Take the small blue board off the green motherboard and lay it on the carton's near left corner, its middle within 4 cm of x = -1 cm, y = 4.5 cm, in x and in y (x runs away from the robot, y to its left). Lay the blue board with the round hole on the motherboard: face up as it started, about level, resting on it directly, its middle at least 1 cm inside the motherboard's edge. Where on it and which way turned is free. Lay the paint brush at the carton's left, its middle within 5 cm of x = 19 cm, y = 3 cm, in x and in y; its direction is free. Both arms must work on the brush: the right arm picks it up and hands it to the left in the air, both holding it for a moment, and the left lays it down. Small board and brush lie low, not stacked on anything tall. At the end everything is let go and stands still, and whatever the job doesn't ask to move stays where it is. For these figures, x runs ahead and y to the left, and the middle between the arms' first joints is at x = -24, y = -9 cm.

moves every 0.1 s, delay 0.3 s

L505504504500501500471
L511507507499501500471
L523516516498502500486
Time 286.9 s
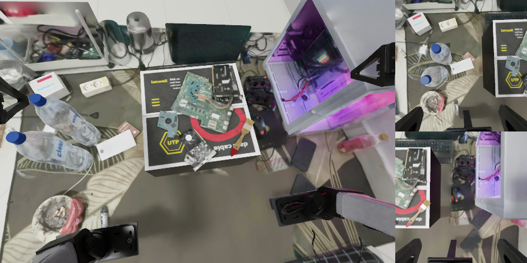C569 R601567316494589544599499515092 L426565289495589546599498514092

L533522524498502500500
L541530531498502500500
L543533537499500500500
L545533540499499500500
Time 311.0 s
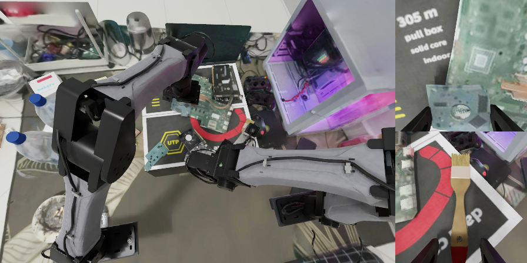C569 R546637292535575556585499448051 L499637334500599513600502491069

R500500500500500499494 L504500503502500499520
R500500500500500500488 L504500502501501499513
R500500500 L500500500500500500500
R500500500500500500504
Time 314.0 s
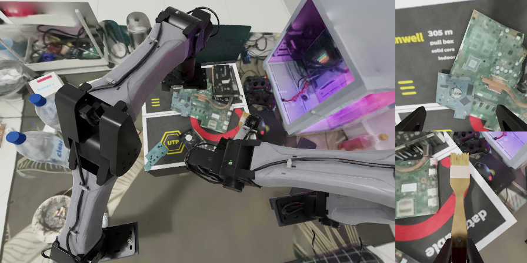C569 R542628292527577558591498460018 L500623337500599513599499511084

R439482510504468505500 L488482479492486499488
R438484512504468505500 L490481485495490498488
R438486514503468505500 L491481489497493498488
R442486516502469505500 L492481491497495498491
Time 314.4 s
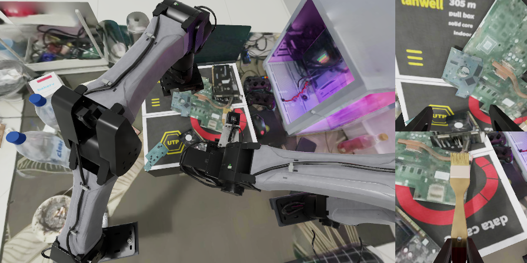C569 R532627294514577562599494486018 L498620329498600502596501529066

R444487518502471506500 L492481491498497499495
R451487521503476506500 L492481491498497499500
R453486522503479506500 L493481493499498498500
R458485519503484507500 L494482494
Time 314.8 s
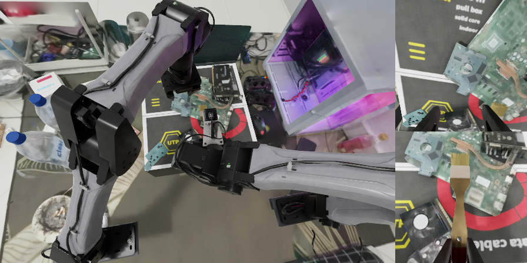C569 R520627296496578562599494514018 L498620328498600500594502534051

R462484517503488507500 L496482497
R470483512504492507500 L499484498
R475484508504494507500 L501489499
R479484506503496507500 L502496500
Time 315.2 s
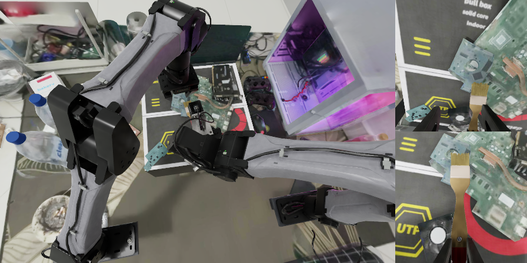C569 R513628301487579559595493530018 L496619327498600496593503535050

R480484506503497507500 L502500501
R480484506503497507500 L502501502
R481484506503498507500 L501501502
R483486505503498507500 L501501502
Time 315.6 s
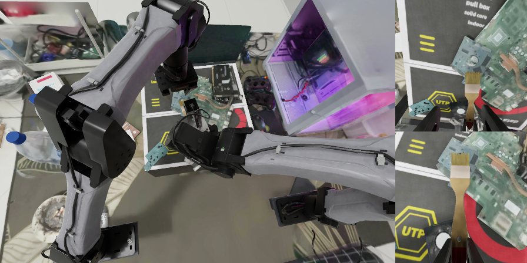C569 R510628302484579559594493534018 L496615326499600498593501536050

R489491504502499505500 L501502501
R494496502501499503500 L501502501
R497498501 L501502501
L501502501
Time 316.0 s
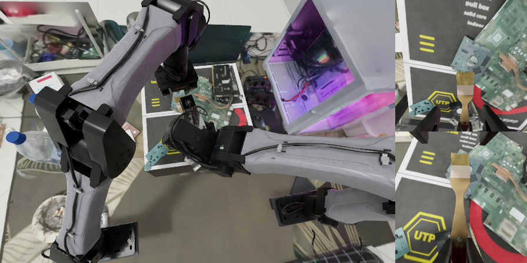C569 R507625304480577560593497535018 L496615326500600498593501536050

L501502501
L501501501
L501502501
L501501501
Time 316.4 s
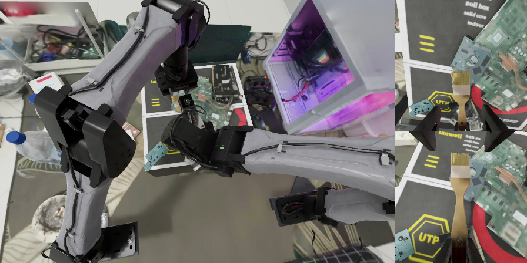C569 R505624304478577560593499536018 L496615326500600498593501536050

L500501501
L500501501
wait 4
L500505499
L500508499
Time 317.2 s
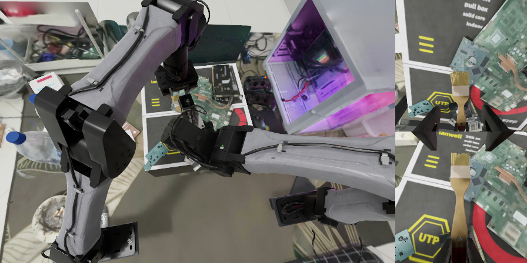C569 R505624304478576560593499536018 L496615326500600498593501536050

L501514498
L502516499
L502515501
L504513504503499499500
L505510505503499499500
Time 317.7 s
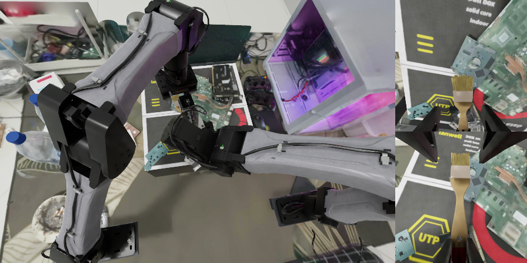C569 R505624304478576560593499536018 L495620325498600496593503536050

L504508504503499499500
L503506502
L503504501
L504499502
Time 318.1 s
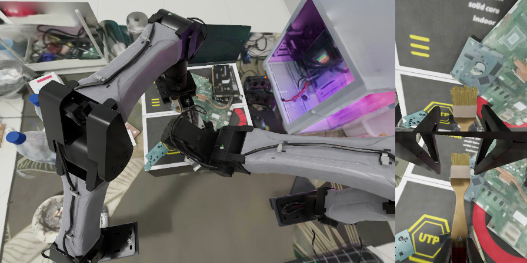C569 R505624304478576560593499536018 L495625325499600496593503536050

L503496501
L503496500501499499494
L502496499501499499494
L502496499501499499488
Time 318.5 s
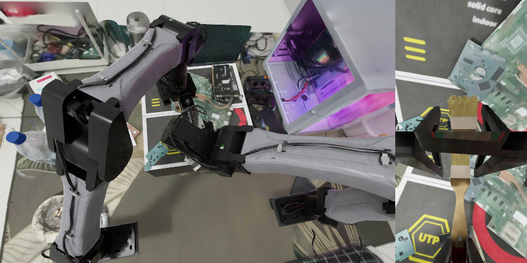C569 R505624304478576560593499536018 L495628326499600497593502536050

L502496499501499500488
L502497500501499500488
L501499499500500500488
L501500500500500500488
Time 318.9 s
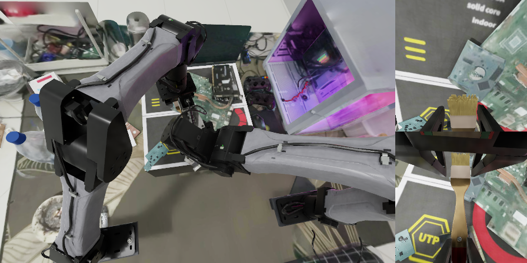C569 R505624304478576560593499536018 L495627326499600497593502536038

L500500500500500500488
L500500500500500500488
L500500500500500500490
L500500500500500500490
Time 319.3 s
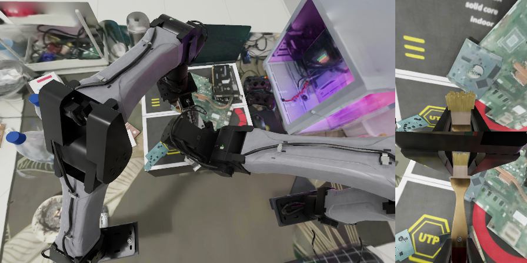C569 R505624304478577560593499536018 L496627325499600498593501537020

L500500500500500500494
L500500500500500500494
L500500500500500500494
L500500500500500500504
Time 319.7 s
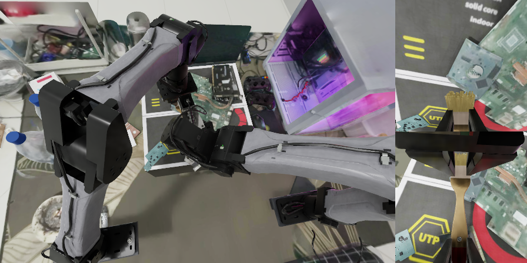C569 R505624304478577560593499536018 L496627325500600498593501537018

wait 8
R501500500500500499538
R501500500500500499538
R501500500500500499523
hold
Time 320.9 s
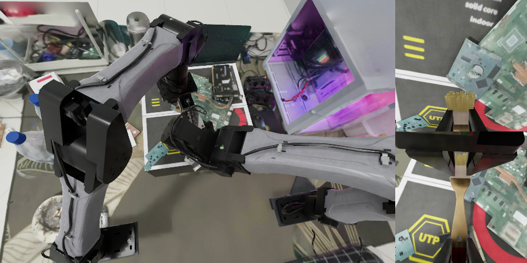C569 R505624304478577560593499536025 L496627325500600498593501537018

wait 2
R502497495
R504493491
R511485481 L497500502
R518476474 L494501505
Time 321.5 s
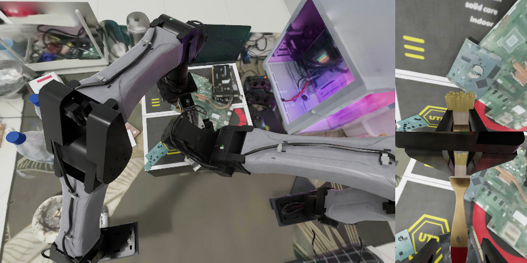C569 R505624304478577560593498536055 L496627325500600498593501537018

R516477476 L494500505
R526481481 L490501508
R537487487 L485501512
R545489487500502497500 L481502516
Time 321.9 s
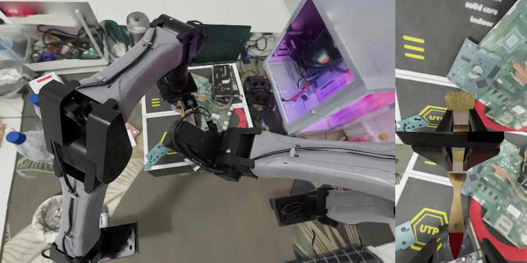C569 R508620300477577560593499537055 L496627325500600498593501537018

R546485491 L475503522
R546484494 L470507523
R545488496 L469514520496503502500
R544491498500500497500 L465522518493503503500
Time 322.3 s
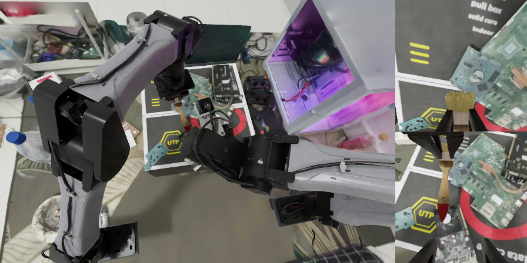C569 R517614296477577560593500537055 L493625329501600500592499538018

R541493497500499496500 L461527518491504503500
R530499496499498496500 L469525512492504503500
R522502495498498496500 L469525510492504503500
R516505495498497496500 L471525508492504503500
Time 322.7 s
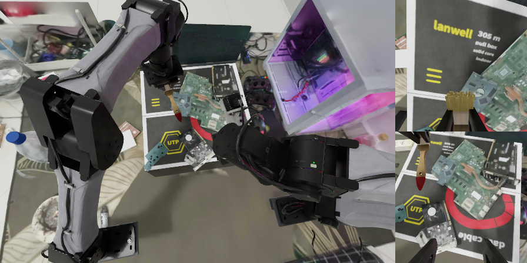C569 R529607295476575562594501534055 L485622338502600505592496539018

R513507495498498496500 L478524507492504503500
R510506495498498497500 L479532502491503503500
R506506495498498498500 L480536497490503503500
R504507495498498498500 L483536495491503503500
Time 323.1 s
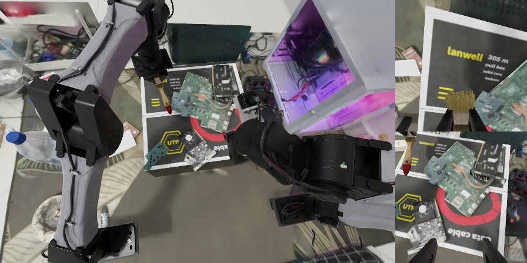C569 R536604296478575562594500534055 L478624345502600506592496538018

R504506496 L486538495491503502500
R504506496 L488540496492502502500
R503505497 L490537499494502502500
R501503498 L491534501495502502500
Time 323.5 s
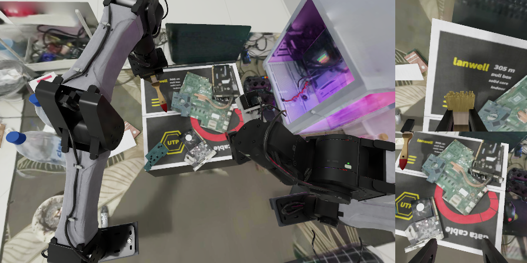C569 R537605295478575562594499534055 L475626346502600504593497538018

L492531502496502501500
L492532501496502501500
L492532500496502501500
L492529500496502501500
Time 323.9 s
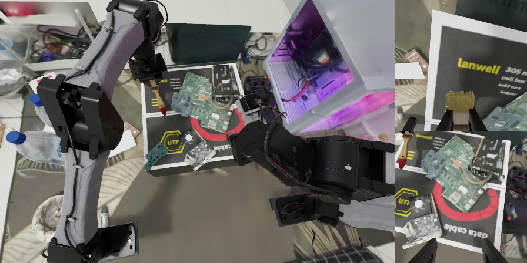C569 R538606294478576561593498536055 L474630345501600501593499537018

L492524502497501501500
L492520502
L492520501497501501500
L492520500497501501500
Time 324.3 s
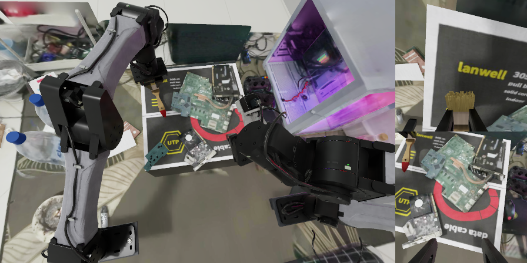C569 R538606294478577560593498536055 L474634345501600500593499537018

L492520500497501501500
L492520499496501501500
L493517499497501501500
L495515499497501501500
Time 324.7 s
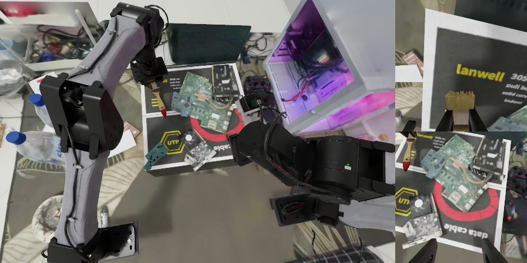C569 R538606294478577560593498536055 L474635345501600501593499537018

L498512499
L500507498
L500502499
hold
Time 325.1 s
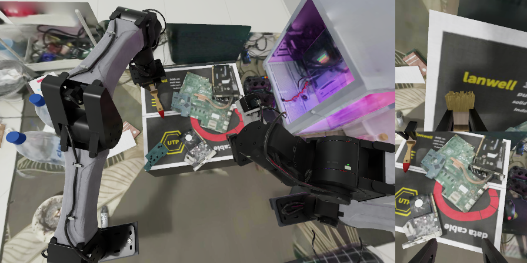C569 R538606294478577560593498536055 L472638345500600499593500537018

hold
L501499500500500500539
L501499500500500500539
L501499500500500500523
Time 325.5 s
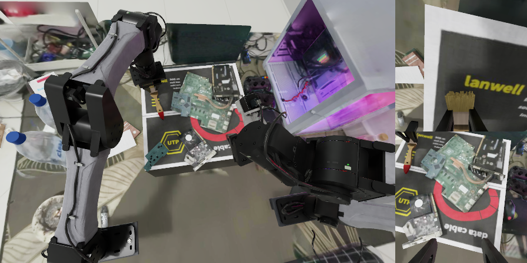C569 R538606294478577560593498536055 L472639345500600497593501536018

hold
hold
hold
L501493500
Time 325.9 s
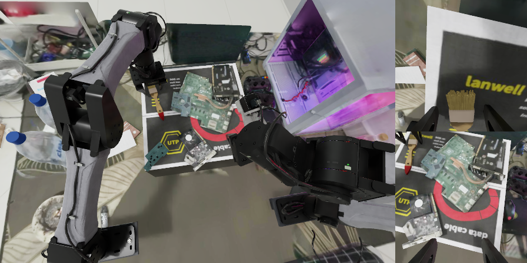C569 R538606294478577560593498536055 L471639345500600498593501536056

L501487500
L499472497503500501500
L496459490504500502500
L489448476507500504500
L482430471514500505500
L480425475520500505500
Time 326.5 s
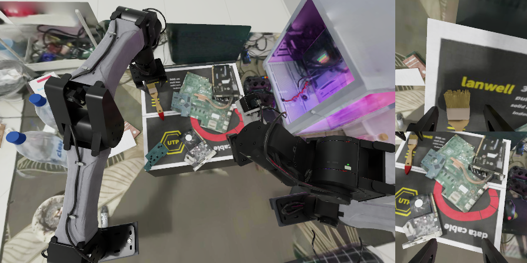C569 R538606294478577560593498536055 L471638346500600499593500536056

L482431487524500504500
L486452495520500503500
L488471497514500503500
L493482502509500503500
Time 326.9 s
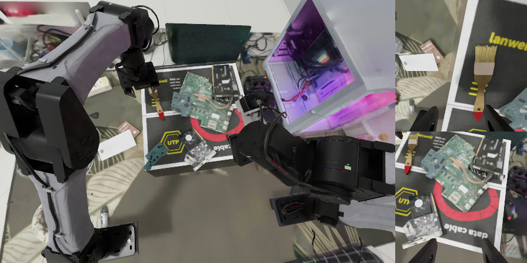C569 R538606294478577560593498536055 L467624333496600502593503536056

L495484504508500502500
L497482505508500502500
L497482503507500502500
L497482502506500502500
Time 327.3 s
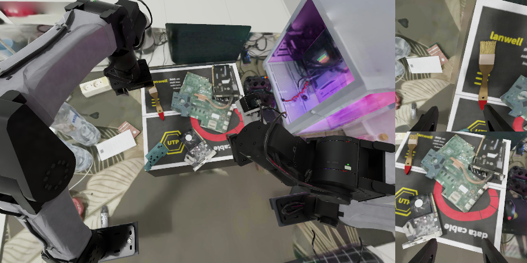C569 R538606294478577560593498536055 L464619331494599510593502536056

L496482502506500501500
L497483502506500501500
L498487501504500500500
L500494501
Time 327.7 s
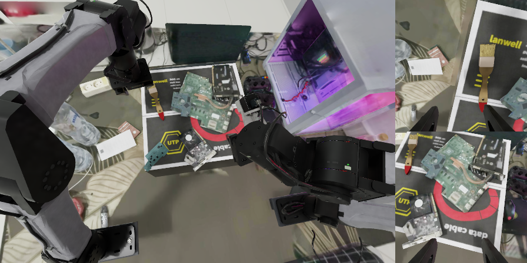C569 R538606294478577560593498536055 L464618331493599512593502537056

hold
L500503500
L500503500
L500503500
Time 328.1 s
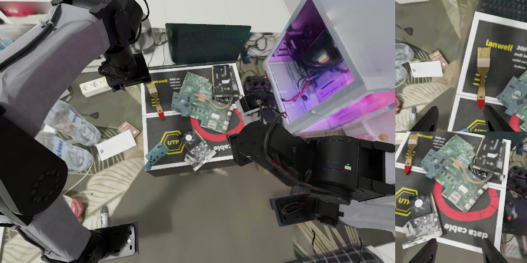C569 R538606294478577560593498536055 L463613332493598517593500537056

L501503500
L501503500
L501503500
L500503500
L500503500
L500503500
L501503500
L501503500
L500503500
L500503500
L500502500
L501502500
L501502500
L501502500
L500502500
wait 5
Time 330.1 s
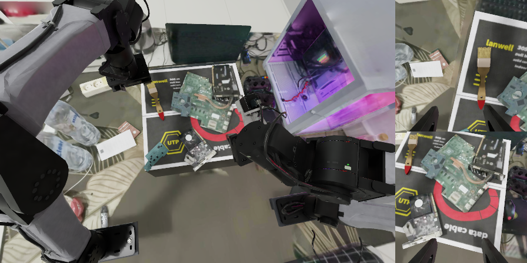C569 R538606294478577560593498536055 L463614332493598517593501537056

hold
hold
hold
hold
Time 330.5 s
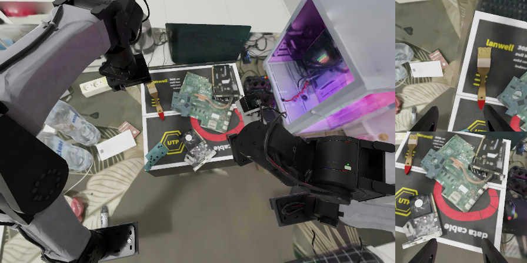C569 R538606294478577560593498536055 L463614332493598517593501537056

done
